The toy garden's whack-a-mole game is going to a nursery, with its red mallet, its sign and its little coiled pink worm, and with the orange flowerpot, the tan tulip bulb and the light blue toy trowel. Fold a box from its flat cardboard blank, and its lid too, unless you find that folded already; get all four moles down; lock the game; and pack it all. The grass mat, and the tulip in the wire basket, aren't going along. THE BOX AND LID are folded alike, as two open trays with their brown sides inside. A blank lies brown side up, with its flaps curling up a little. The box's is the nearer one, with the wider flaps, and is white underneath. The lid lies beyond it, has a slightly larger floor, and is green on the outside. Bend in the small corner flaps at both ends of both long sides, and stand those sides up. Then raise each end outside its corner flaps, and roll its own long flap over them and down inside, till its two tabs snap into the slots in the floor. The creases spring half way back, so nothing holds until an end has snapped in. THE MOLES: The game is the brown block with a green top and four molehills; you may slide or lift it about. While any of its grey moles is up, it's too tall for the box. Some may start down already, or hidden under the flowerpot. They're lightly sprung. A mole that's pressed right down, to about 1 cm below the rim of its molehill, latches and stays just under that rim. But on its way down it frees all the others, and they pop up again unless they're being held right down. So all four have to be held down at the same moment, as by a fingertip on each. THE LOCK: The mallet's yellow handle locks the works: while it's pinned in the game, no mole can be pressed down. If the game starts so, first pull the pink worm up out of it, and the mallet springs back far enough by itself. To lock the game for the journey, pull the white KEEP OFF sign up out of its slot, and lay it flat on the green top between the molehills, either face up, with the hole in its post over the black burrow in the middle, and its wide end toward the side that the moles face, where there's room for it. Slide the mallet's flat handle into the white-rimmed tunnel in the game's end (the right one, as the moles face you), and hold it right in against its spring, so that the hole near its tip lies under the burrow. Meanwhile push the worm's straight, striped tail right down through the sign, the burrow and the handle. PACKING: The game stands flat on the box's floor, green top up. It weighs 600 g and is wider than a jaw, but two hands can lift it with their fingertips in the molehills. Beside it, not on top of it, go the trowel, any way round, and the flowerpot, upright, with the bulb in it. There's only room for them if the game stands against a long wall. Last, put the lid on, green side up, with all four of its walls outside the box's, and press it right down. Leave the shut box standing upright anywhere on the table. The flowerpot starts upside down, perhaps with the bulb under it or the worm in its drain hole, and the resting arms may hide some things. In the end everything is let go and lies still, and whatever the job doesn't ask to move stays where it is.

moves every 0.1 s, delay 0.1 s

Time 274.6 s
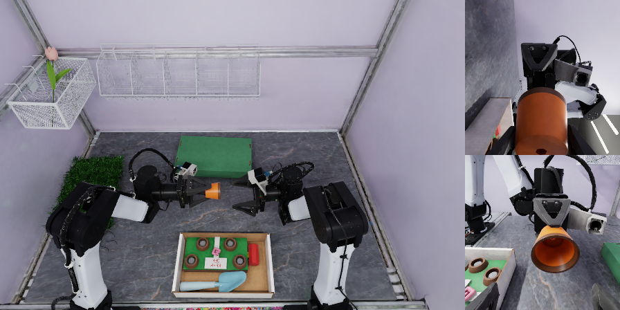C549 R499679366400501495495503600085 L483677368600501503501400503046

R501493508501504501500
R501493508501504501500
R501494508501504500500
R501495507501504500500
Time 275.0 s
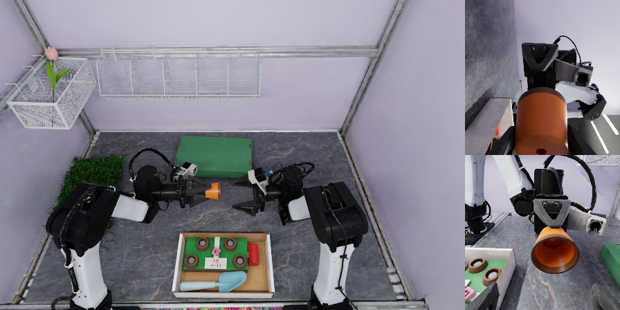C549 R499679366400501495495503600085 L483677368600501503501400503046

R501495508501504500500
R501494508501504500500
R501493507501504501500
R501493508501504501500
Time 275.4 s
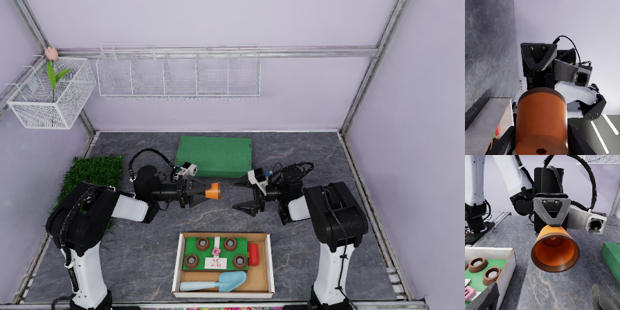C549 R499679366400501495495503600085 L483677368600501503501400503046

R501493507501504501500
R501494508501504500500
R501495508501504500500
R501495508500504500500
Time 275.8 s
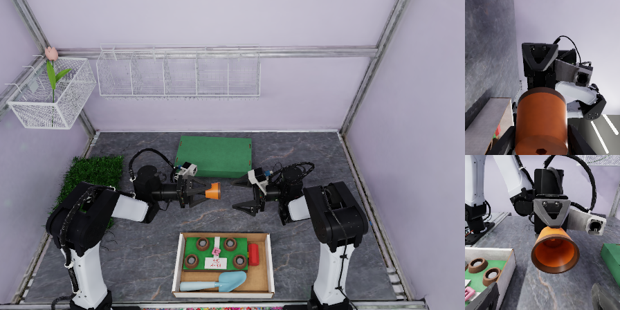C549 R499679366400501495495503600085 L483677368600501503501400503046

R501493508501504500500
R501493508501504501500
R501493508501504501500
R501492508501504501500
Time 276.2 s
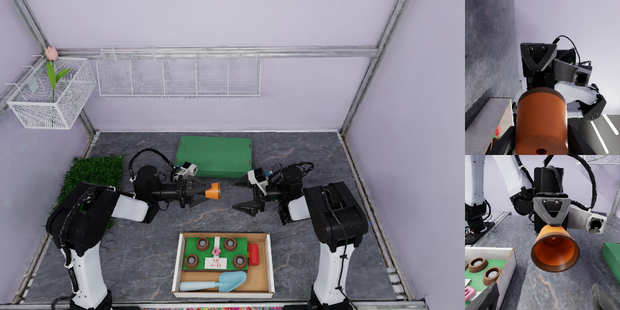C549 R499679366400501495495503600085 L483677368600501503501400503046

R501494508501504500500
R501494508501504500500
R501494508501504500500
R501493508501504501500
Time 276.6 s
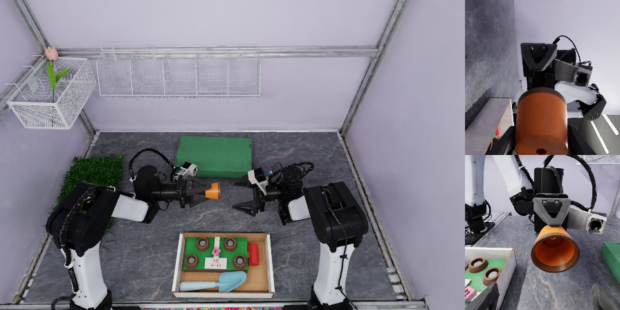C549 R499679366400501495495503600085 L483677368600501503501400503046

R501493508501504501500
R501492508502504501500
R501494508501504500500
R501494508501504500500
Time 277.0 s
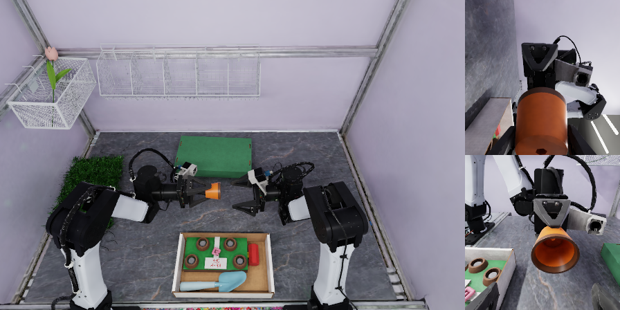C549 R499679366400501495495503600085 L483677368600501503501400503046

R501494508501504500500
R501493508501504501500
R501492508501504501500
R501492508502504501500
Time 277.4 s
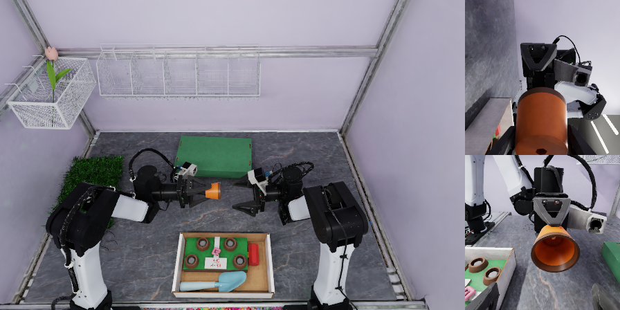C549 R499679366400501495495503600085 L483677368600501503501400503046

R501494508501504500500
R501494508501504500500
R501494508501504500500
R501493508501504501500
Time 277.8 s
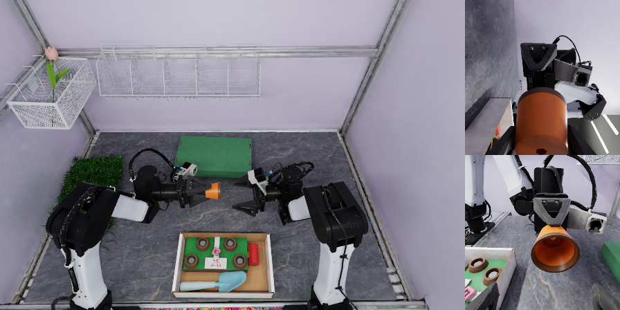C549 R499679366400501495495504600085 L483677368600501503501400503046

R501492508501504501500
R501492508502504501500
R493494508501504500500
R484495508501504500500
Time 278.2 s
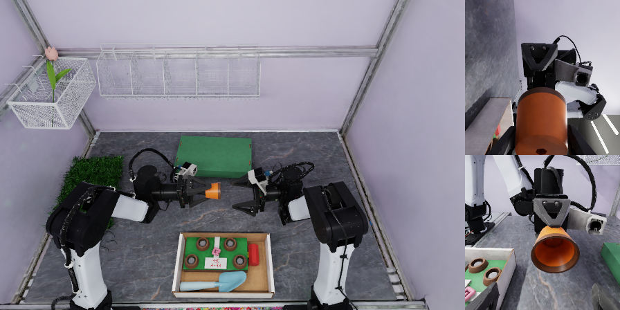C549 R499679366400501495495503600085 L483677368600501503501400503046

R479495508501504500500
R477494510502504501500
R480493513502505501500
R488493515502506501500
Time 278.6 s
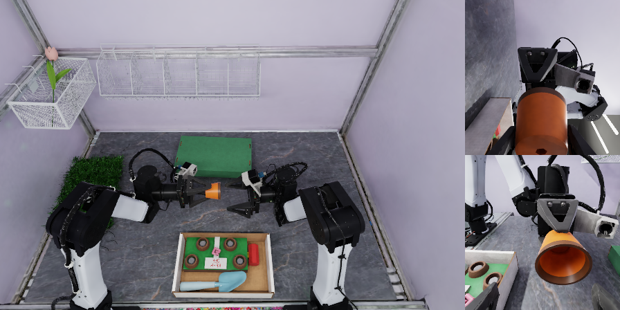C549 R493680364400501493493504600085 L483677368600501503501400503046

R490491515502506501500
R490491514502506501500
R487491513502506501500
R487492513502505501500
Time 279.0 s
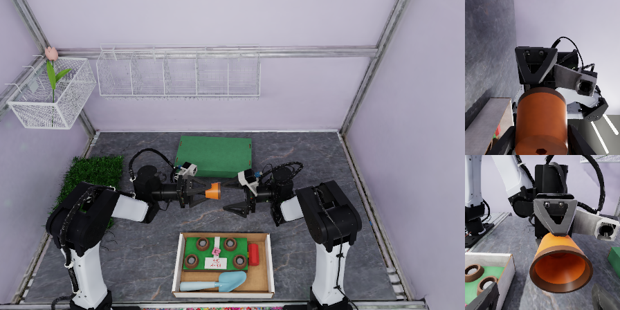C549 R491680365400501494494503600085 L483677368600501503501400503046

R487493513502505501500
R489492513502505501500
R492492512501505501500
R494492512501505501500
